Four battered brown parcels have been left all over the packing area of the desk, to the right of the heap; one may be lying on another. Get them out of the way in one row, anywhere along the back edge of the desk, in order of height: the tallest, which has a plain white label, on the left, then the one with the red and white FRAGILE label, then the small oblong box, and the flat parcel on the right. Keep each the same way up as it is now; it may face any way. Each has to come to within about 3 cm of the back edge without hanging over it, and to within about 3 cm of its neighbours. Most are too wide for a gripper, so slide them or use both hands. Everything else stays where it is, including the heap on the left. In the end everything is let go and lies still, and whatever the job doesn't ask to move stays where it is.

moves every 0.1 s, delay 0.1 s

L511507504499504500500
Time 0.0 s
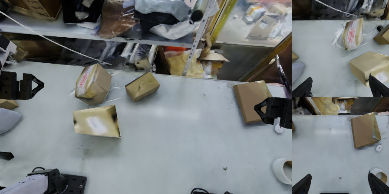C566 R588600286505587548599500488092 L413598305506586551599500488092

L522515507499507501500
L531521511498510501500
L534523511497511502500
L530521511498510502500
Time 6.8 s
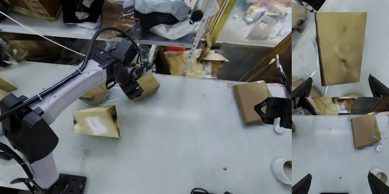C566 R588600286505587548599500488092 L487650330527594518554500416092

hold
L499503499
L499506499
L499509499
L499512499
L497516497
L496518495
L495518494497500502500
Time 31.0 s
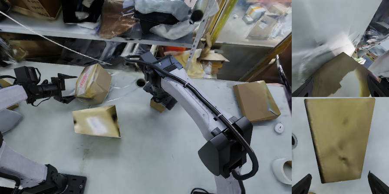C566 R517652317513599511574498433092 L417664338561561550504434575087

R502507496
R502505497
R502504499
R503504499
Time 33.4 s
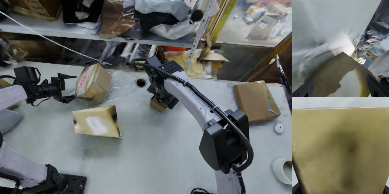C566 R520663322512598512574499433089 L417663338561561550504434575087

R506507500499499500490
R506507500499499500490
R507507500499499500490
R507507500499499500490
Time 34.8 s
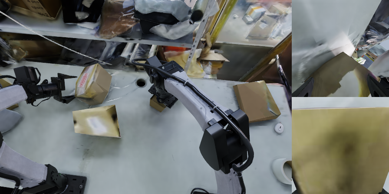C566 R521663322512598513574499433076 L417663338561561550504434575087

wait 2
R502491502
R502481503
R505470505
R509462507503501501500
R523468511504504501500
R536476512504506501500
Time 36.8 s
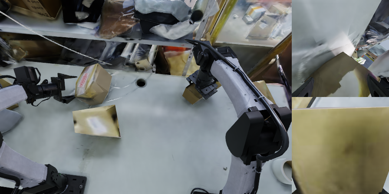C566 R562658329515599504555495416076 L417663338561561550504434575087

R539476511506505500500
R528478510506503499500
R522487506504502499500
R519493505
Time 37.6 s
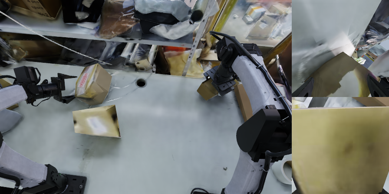C566 R579656333515599506547498412076 L417663338561561550504434575087

R512492506503501499500
R513492506503501499500
R513493506503501499500
R512493505
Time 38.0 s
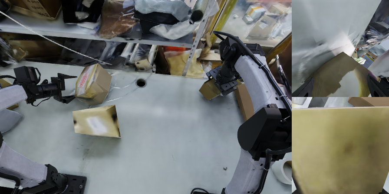C566 R581656333515599506546498411076 L417663338561561550504434575087

R509492505
R506491505
R504491506503500499500
R504491506503500499500
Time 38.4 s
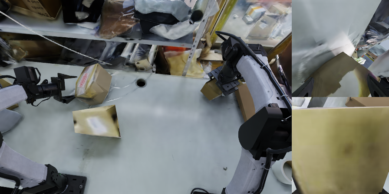C566 R583657333515599505545498411076 L417663338561561550504434575087

R504491505503500499500
R504491504
R504491504
R504491504
R504491504
R504491504
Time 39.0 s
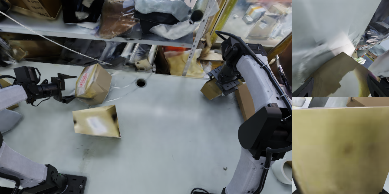C566 R583657334515599506545498411076 L417663338561561550504434575087

R504492503
R503494501
R503495500
R502496500
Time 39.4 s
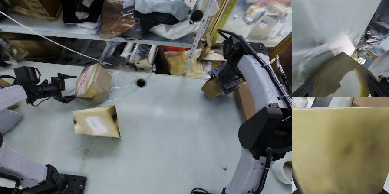C566 R584655334515599507545500411076 L417663338561561550504434575087

R501496500
R501496500
R501496500
R501496500
R501496500
R501496500
R501497500
R501498500
R501498499
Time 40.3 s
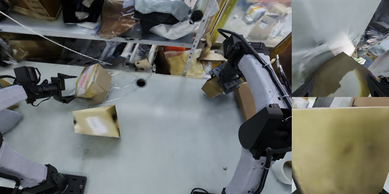C566 R584655335515598508545500411076 L417663338561561550504434575087

R501498499
R501498499
R500505495
R499513491
R499519489
R499513488
R499503495
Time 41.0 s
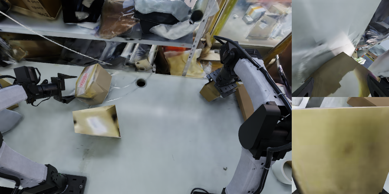C566 R584663333515599506545498411076 L417663338561561550504434575086

R499502495
R499501495
R499501496
R499501496500500500517
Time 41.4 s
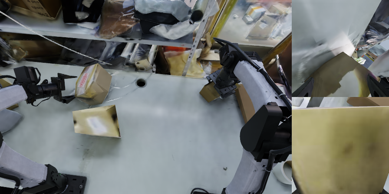C566 R584663333516598508545500411076 L417663338561561550504434575086

R499501496500500500517
R499501495500500500510
R499501494
R499501494
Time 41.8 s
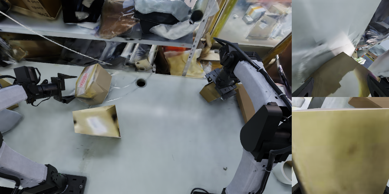C566 R584663334516598508545500411091 L417663338561561550504434575086

R499500494
R497487493
R494474492
R492459493
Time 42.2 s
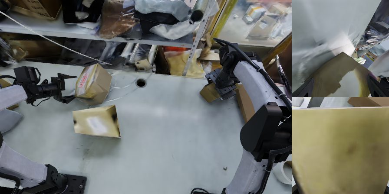C566 R584663333516599507545499411091 L417663338561561550504434575086

R491447498504500500500
R494458500505501500500
R494473501505501499500
R494486499503501500500
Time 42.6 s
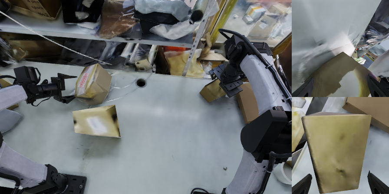C566 R584652332516599507545499411091 L417663338561561550504434575086

R494491497
R494491497
R494491498
R494491498
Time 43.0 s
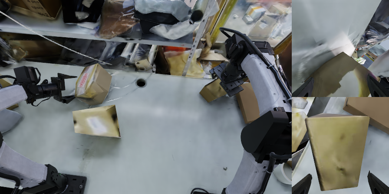C566 R584651332516599507545499411091 L417663338561561550504434575086

R494491498
R494491498
R494492498
R494492498
R494492498
R494492498
R494492498
R494492498
R495493498
R498495498
R500499498
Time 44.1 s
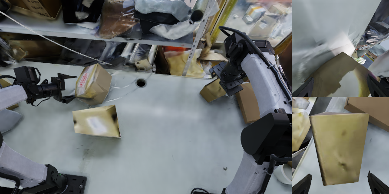C566 R582649332516598509544501410091 L417663338561561550504434575086

R500502498
R500503498
R500503498
R500503498
R500503498
R500503498
R500503498
R492500493501493496500 L511500500500502499500
R483496488503486491500 L523499500500503498500
R476492484504480488500 L531499500499503498500
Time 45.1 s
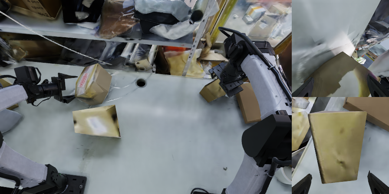C566 R580649330518598511548501412091 L419663339562560550506433574086

R475490484505477486500 L532500500
R479494483504477485500 L534500502
R482498483503477484500 L540501502497500499500
R483500483502478484500 L544501502496500499500
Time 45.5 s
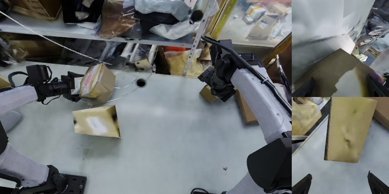C566 R570645325524594523565502424091 L430663340564560549508432573086

R484500485502479484500 L543501502496499499500
R490501489501483487500 L532502502497498499500
R490501489501484487500 L531502502496498499500
R488502488502483486500 L534503502496498500500
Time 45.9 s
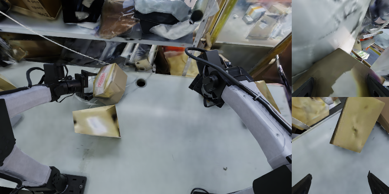C566 R564644320530589533579496438091 L444662341566559546510432573086

R489502489501485488500 L531503502497498500500
R488501489501484487500 L534503503497499500500
R488502490502483487500 L535505505497498500500
R489503490501485488500 L530505506497498500500
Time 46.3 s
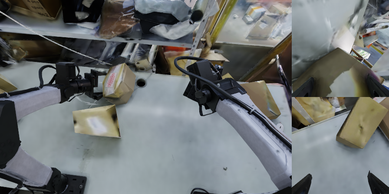C566 R558643317533585542587491451091 L455662341566560545511433573086

R488503489501485487500 L534505508497499500500
R486503489502484486500 L536505510
R488504490502485487500 L532504511499499500500
R488503490502485487500 L535504510
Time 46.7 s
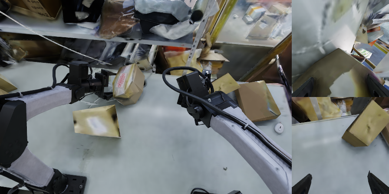C566 R552643313533579551592484466091 L467662341567560543512434574086

R488503489502484486500 L536504511499499500500
R489503490501486487500 L533504511
R488503489502485486500 L535504510
R486503489503484486500 L537504510499498500500
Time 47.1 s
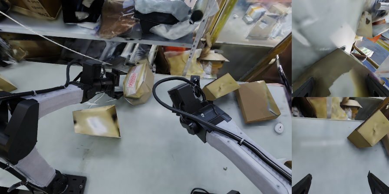C566 R546643309532574560595476479091 L478662342568560542513434574086

R488504490502486487500 L533504510
R488504490502485486500 L536504509499499500500
R487504489502484485500 L538504509
R489505489501486486500 L534504509
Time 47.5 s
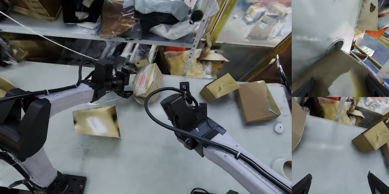C566 R540642306528568568594468493091 L489662343568560541514434573086

R488504490502486486500 L536505507499499501500
R486504489503484485500 L538506508
R488504490502486486500 L533507507
R487504489502485485500 L535508506498499501500
